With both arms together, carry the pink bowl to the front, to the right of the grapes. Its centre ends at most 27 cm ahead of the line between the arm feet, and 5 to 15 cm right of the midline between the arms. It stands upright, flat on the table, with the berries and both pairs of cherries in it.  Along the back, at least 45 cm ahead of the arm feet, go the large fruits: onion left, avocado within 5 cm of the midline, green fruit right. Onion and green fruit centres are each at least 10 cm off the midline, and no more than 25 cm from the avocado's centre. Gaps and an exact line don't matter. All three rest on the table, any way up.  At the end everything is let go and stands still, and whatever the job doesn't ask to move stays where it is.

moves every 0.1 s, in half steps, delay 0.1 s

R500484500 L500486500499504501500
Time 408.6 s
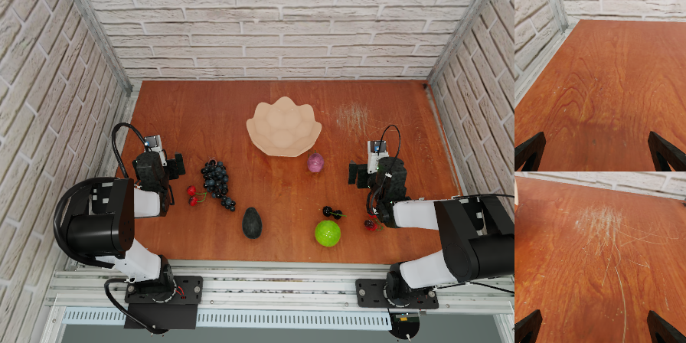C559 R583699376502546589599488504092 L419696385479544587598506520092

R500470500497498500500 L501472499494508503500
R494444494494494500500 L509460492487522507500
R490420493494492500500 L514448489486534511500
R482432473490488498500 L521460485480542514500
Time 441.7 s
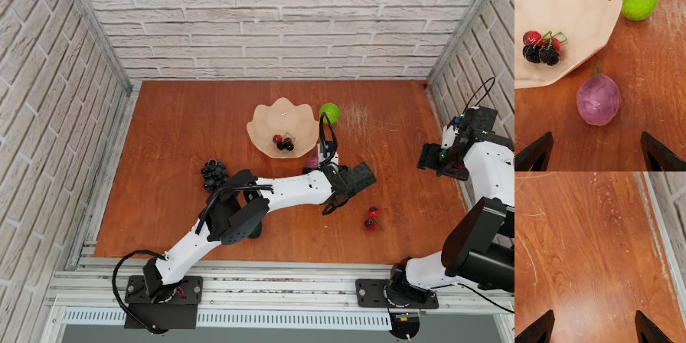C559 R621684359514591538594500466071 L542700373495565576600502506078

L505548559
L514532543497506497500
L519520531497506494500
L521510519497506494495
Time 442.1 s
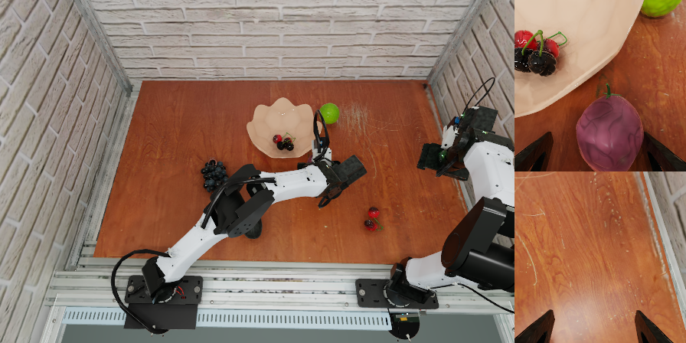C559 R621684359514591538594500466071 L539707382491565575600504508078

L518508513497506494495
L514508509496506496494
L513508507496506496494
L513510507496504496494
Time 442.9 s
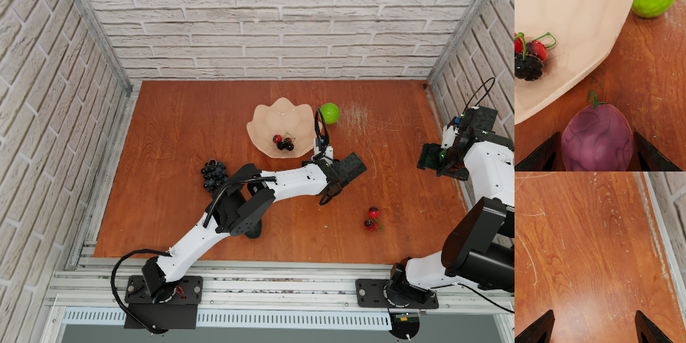C559 R621684359514591538594500466071 L541708383494566575600502505062

L503500500500500500494
L503498500500500500494
L500498500500500500494
L499500499500500500494
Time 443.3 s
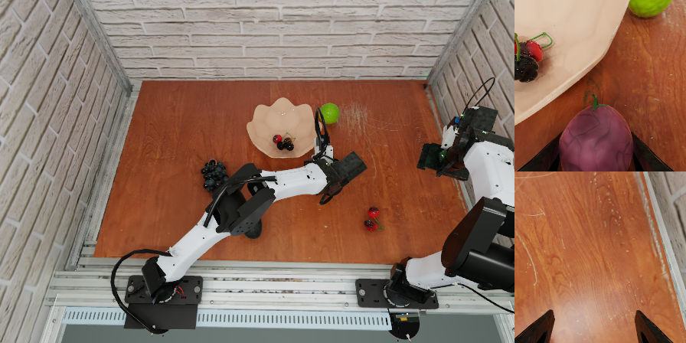C559 R621684359514591538594500466071 L542708384495566575600501505054

L497500497500500500494
L496500499500500500494
L497500497500500500495
L497500497500500500495
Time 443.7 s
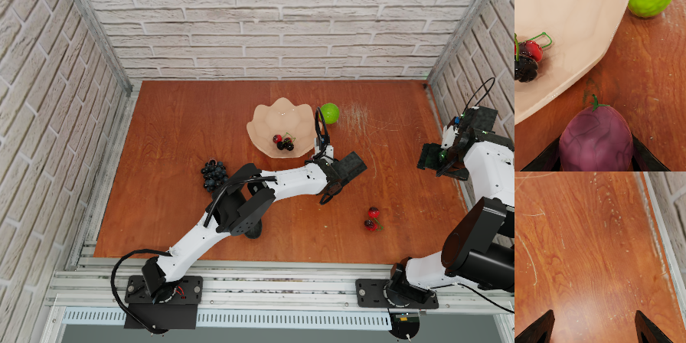C559 R621684359514591538594500466071 L542708384496566575600501505051

L501490493501500501507
L506478489
L513458479
L519436473
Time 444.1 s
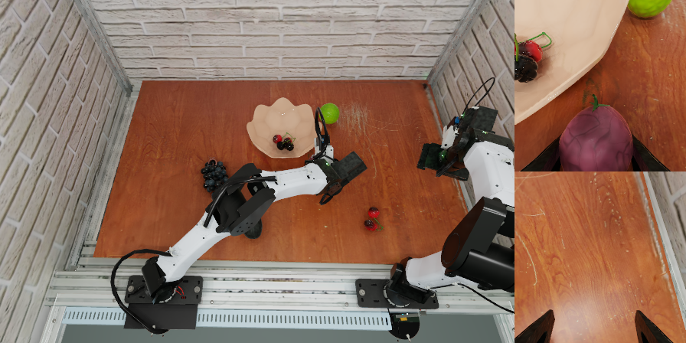C559 R621684359514591538594500466071 L542708384495566575600502505051

L526422469
L529420466
L513446473
L500468483
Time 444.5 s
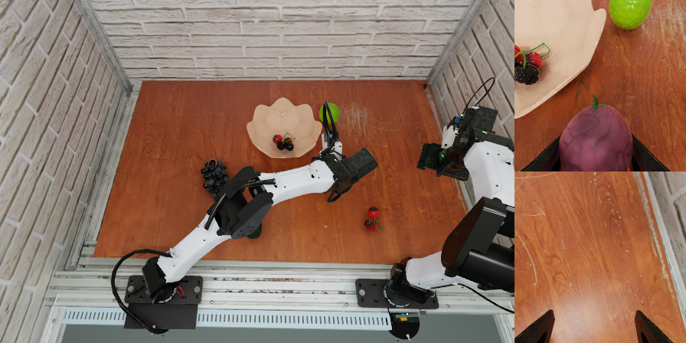C559 R621684359514591538594500466071 L547698380498567575600500503051

L489490491500494506500
L490492496501494504500
L494488497504494501500
L496490499
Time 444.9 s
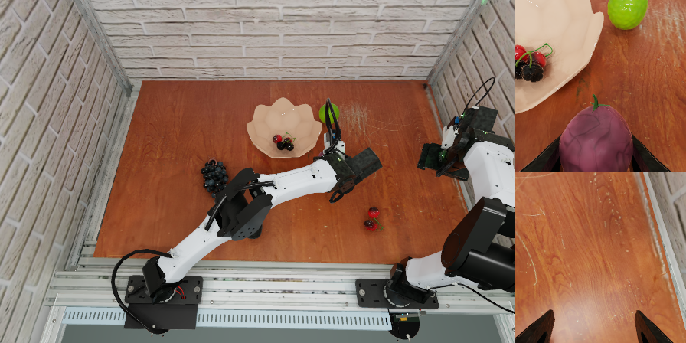C559 R621684359514591538594500466071 L547697379496567574600502504051

L497494500
L500496500
hold
hold
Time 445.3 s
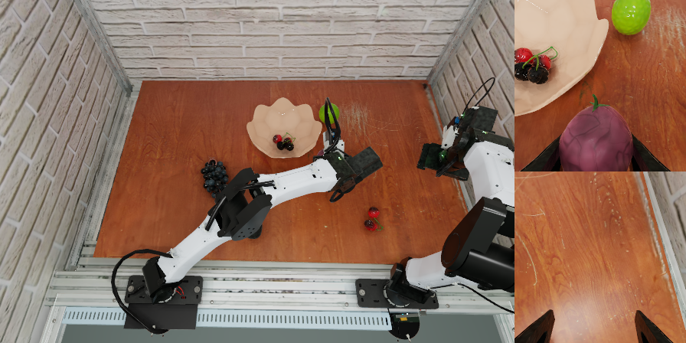C559 R621684359514591538594500466071 L546695379495566575600501506051

L501504496
hold
hold
hold
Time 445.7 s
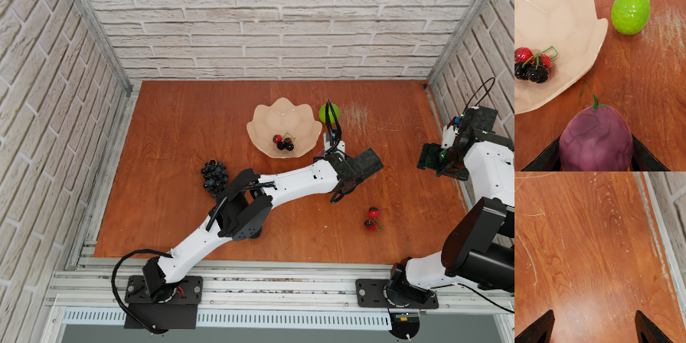C559 R621684359514591538594500466071 L546696379494566575600502506051

hold
L499482501499502501500
L499462501
L497434503499504499500
L493414504499506499500
L474412508497508503500
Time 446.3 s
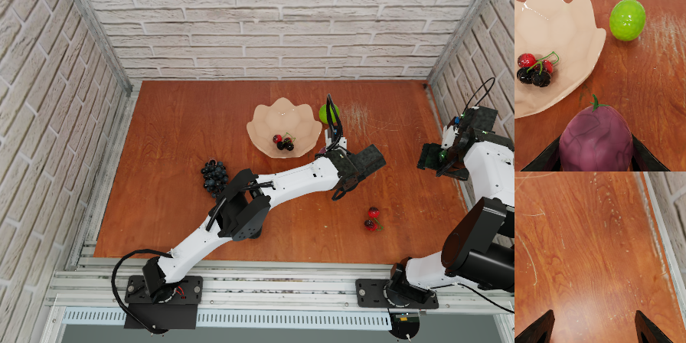C559 R621684359514591538594500466071 L547691379495566575600501506051

L460402514497510500500
L440400522497512497500
L423404533497510494500
L418422539500512492500
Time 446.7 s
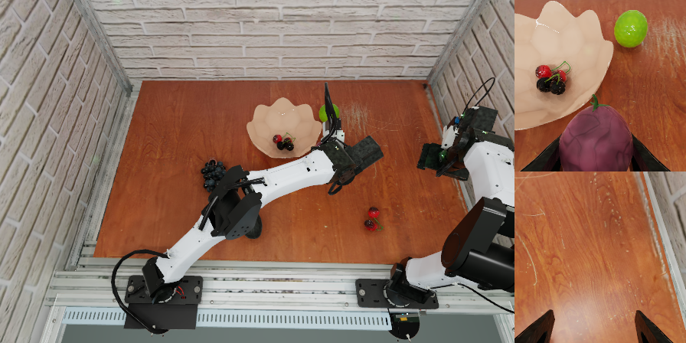C559 R621684359514591538594500466071 L541683380494567574600506502051

L425444540500512489500
L430462537499516490500
L439464540502518487500
L440462539503518486500
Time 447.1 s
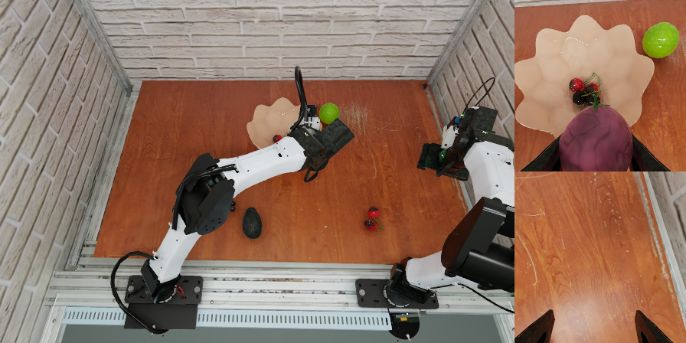C559 R621684359514591538594500466071 L525680386494568573600508501051

L439458540504518484500
L442452540504518484500
L442454540504520484500
L442456540506520486500
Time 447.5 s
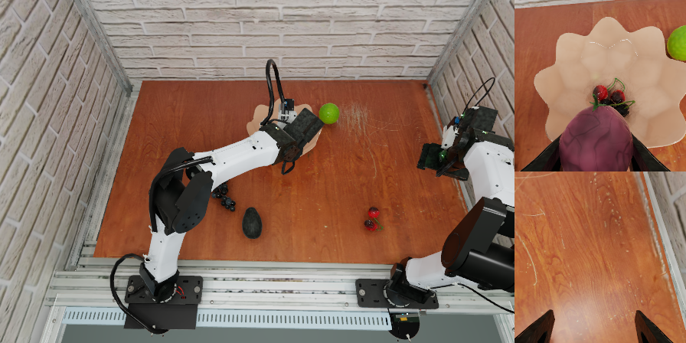C559 R621684359514591538594500466071 L512680391496570571600508498051

L440458539506520486500
L440460539506520486500
L440460539507522487500
L442466537509522486500
